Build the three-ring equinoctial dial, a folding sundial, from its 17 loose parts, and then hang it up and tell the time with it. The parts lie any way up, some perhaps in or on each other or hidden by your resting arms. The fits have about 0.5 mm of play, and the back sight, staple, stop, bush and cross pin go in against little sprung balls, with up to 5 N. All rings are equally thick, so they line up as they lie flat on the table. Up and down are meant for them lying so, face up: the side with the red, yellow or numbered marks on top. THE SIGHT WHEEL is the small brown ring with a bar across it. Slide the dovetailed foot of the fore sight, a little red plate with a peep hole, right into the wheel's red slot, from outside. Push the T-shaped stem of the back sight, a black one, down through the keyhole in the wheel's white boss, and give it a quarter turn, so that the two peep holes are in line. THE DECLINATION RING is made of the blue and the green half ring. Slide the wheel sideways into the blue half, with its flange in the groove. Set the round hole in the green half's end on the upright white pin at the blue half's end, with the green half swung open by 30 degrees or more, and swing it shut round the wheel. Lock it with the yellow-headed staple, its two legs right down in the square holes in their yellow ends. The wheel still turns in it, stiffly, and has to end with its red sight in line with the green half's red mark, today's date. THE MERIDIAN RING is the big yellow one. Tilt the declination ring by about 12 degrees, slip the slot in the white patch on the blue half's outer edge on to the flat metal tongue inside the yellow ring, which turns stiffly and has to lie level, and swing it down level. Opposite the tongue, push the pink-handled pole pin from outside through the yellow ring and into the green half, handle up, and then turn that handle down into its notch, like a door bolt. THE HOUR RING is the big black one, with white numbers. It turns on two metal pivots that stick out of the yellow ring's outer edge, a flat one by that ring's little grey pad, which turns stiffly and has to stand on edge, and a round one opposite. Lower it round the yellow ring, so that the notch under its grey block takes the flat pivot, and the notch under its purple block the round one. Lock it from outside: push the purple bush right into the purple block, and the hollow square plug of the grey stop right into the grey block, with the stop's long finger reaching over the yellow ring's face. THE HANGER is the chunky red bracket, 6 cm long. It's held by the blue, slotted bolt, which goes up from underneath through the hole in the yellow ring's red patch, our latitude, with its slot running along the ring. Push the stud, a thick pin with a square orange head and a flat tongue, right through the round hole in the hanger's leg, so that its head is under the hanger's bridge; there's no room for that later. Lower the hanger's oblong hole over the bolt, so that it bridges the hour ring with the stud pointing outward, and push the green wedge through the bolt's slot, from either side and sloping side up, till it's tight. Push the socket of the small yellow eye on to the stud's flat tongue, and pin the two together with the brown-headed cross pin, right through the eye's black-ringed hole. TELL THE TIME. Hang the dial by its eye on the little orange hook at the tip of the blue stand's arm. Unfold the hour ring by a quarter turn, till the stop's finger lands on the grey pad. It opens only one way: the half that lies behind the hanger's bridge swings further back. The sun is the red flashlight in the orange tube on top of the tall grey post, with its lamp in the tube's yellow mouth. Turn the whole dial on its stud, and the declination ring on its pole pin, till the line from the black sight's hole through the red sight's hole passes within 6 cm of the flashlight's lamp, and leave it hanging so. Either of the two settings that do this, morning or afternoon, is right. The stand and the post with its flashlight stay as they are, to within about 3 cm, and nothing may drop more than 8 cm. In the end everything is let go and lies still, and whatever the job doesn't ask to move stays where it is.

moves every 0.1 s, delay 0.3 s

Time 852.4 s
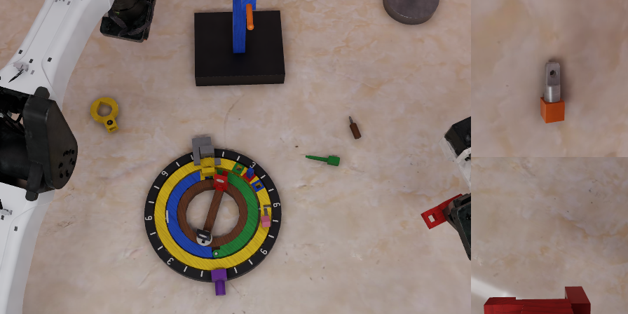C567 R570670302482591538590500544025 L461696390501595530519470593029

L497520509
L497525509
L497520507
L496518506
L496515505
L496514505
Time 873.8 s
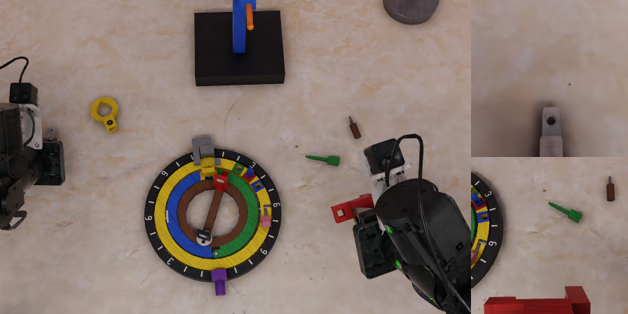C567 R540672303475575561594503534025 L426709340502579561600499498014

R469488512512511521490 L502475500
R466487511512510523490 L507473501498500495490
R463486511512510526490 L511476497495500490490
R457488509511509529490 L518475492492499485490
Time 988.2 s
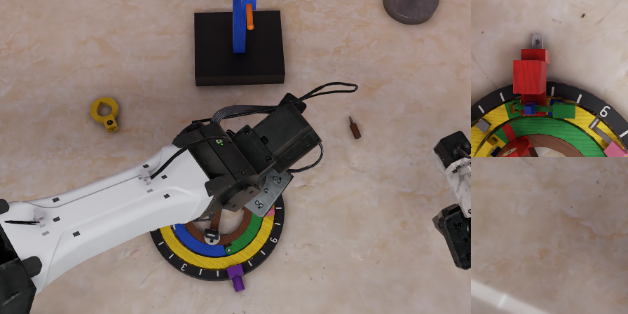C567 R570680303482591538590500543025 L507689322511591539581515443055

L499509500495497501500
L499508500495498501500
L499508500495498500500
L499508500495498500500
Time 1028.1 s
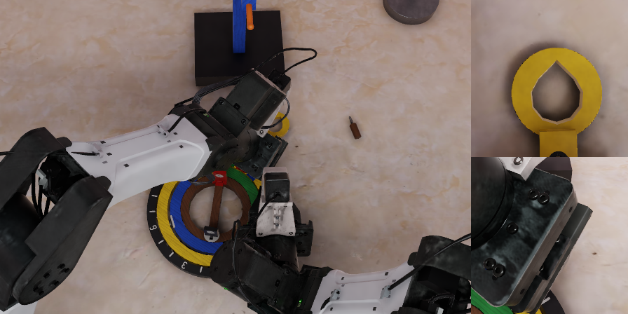C567 R513697318498539592600499503025 L510709341530588536581497442060

L515465516510500491500
L515466516509500491500
L515470516509500492500
L513479514507500494500
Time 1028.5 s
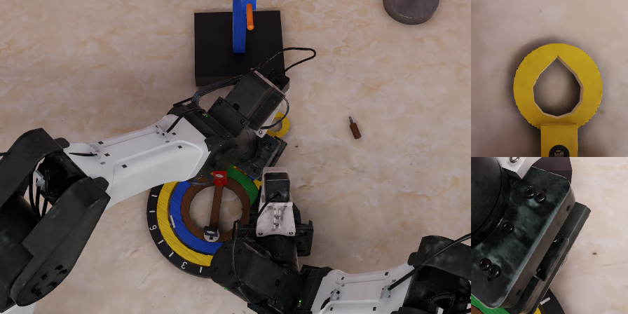C567 R513697318498539592600499503025 L510709341530588536581496442060

L510487510505500496500
L506494506503500497500
L503498503
hold
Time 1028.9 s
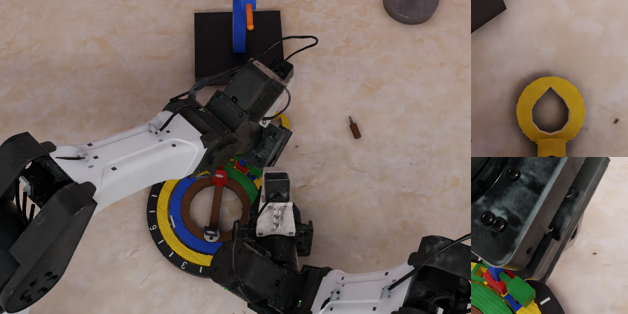C567 R513697318498539592600499503025 L512702343534585541581495442060

hold
hold
hold
hold
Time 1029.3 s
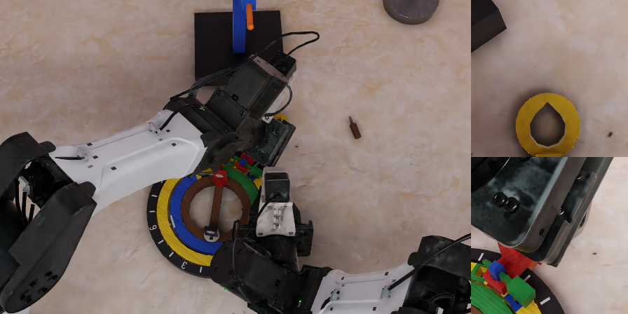C567 R513697318498539592600499503025 L514701345537582543581495442060

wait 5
L495501496498503503500
L491500493497507505500
L485497488496511508500
L480493484495515510500
R506496506 L477486482495517511500
R512492512500498499500 L477483480496519512500
R522487518 L479485481496518511500
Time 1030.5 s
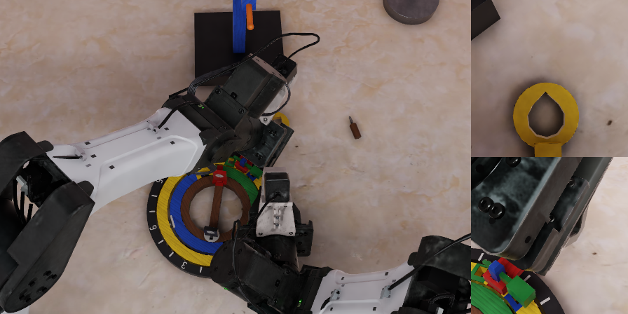C567 R513697318498539592600499503025 L512701343536585539578496438060

R527483522 L480489481495517511500
R521484520500496500500 L483494483495514509500
R519484520499495500500 L485496486496511507500
R519485521499494499500 L487497488497508506500
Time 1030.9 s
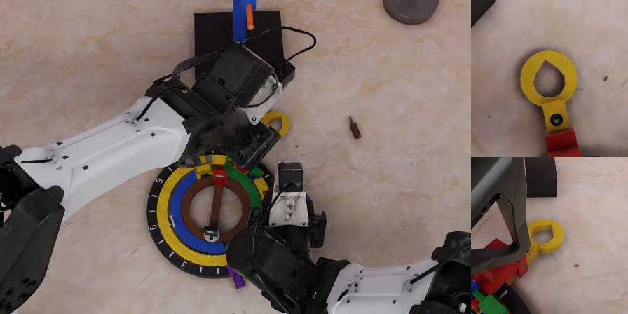C567 R520695322499539592600499501025 L507695340534589532568500427060

R521486520499495499500 L489496490498507504500
R521485520499495499500 L491496493498505503500
R521485520499494499500 L493496495499503502500
R521486520499494499500 L494497496499502502500
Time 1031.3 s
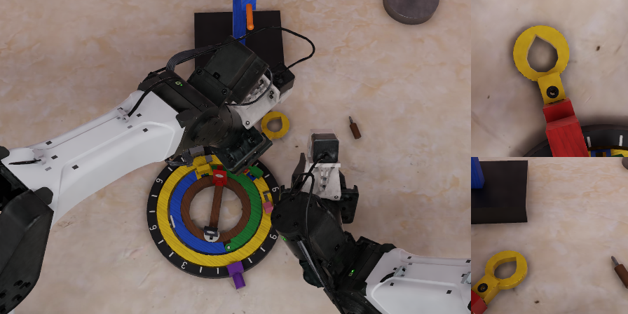C567 R529689329500539592600499500025 L504694337531591526561502421060

R519489517499494499500 L495497497
R514493513498494498500 L495497497
R510495511498494498500 L495497497
R508495509499495499500 L496497498
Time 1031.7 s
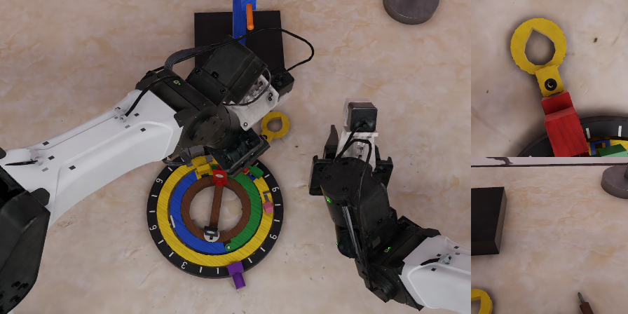C567 R539682337501538593600501499025 L504694336531592525559502420060

R505494509499495499500 L497498499
R501494507500496500500 L498500499
R499493507500496500500
R499492507501497501500
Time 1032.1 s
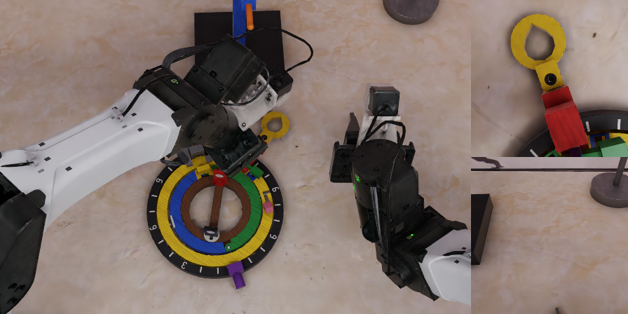C567 R545680340500539592600500500025 L503693336530592525558503419060

R500490508
R501489509502498501500
R501488509502498501500
R500489509502498501500
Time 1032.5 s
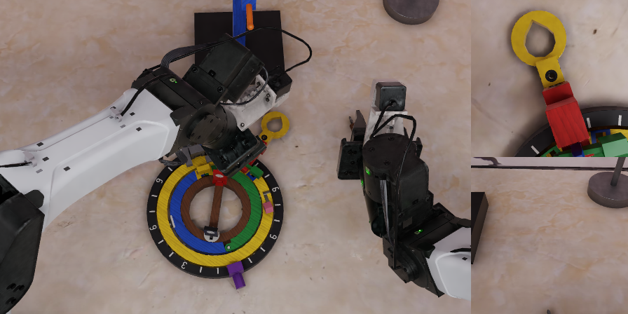C567 R548680341499540592600499501025 L502693336530592524558503419060

R497490507502498502500
R495492505502498502500
R495492504502498501500
R495493505502498501500
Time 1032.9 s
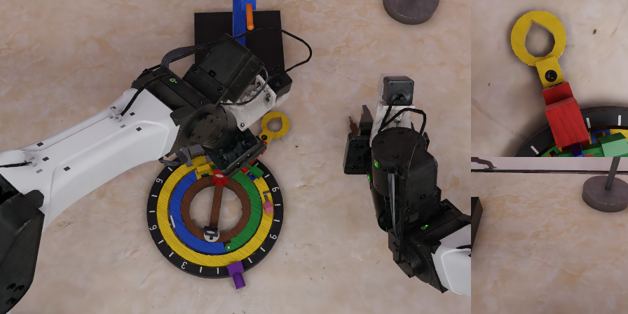C567 R549679343500540592600499501025 L502693336530592524558503419060

R495493504502498501500
R496493504
R497496503
R499497502
R500498501
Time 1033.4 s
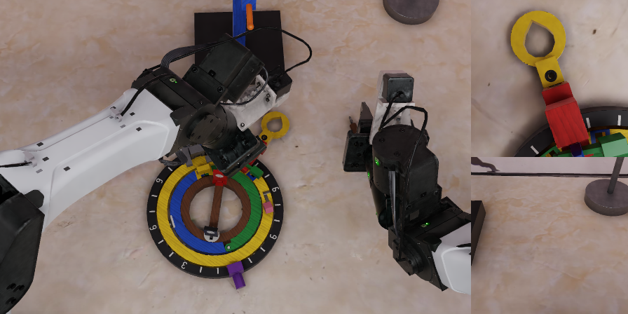C567 R549678343499539592600499502025 L502693336530592524558503419060

hold
hold
hold
R499505498500496501493 L501501499496501497470
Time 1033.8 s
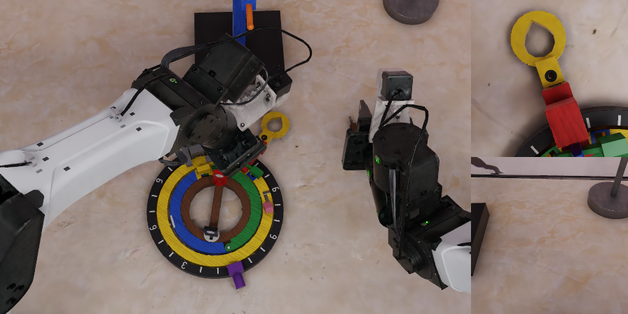C567 R548678344498539592600499503025 L502693336530592524558503419060

R498512494499492501493 L501502498492502493470
R502527487496488500500 L499503500488501490484
R505541480493485498500 L497505502485501489500
R504538481494486498500 L498508500486502491500
R502538481494486498500 L499513497484503491500
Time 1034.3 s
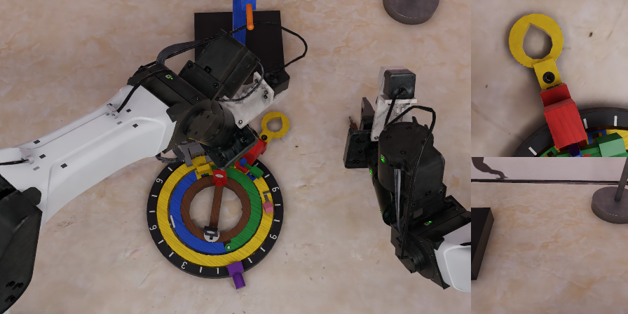C567 R548678344494538593600501506019 L502693336534592521558497419031

R500537481494487499500 L499517494482503491500
R502537481493488498500 L499518494482503491500
R502533483494490499500 L497516496481503489500
R502526485495491499500 L497515495480503488500
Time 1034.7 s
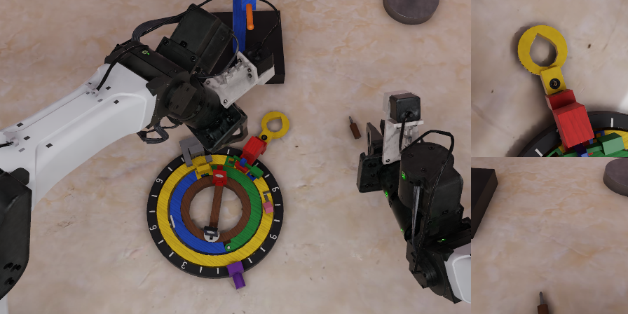C567 R552688339485543589599500516019 L501690339544589513558482421030

R500520487496493499500 L499514494483503490500
R499514490497495499500 L498514494481503489500
R498511492497496500500 L499513493480504488500
R499511492497498500500 L499513494483503490500
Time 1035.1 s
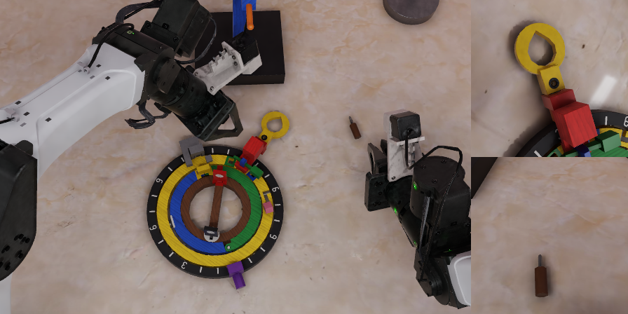C567 R554696336480548585597500523019 L499692341553585502556467424030

R500512491496499499500 L498514492484503491500
R500513491496499499500 L499513491484503492500
R501513491496499499500 L500512494485503491500
R501512492496499499500 L499513494487502493500
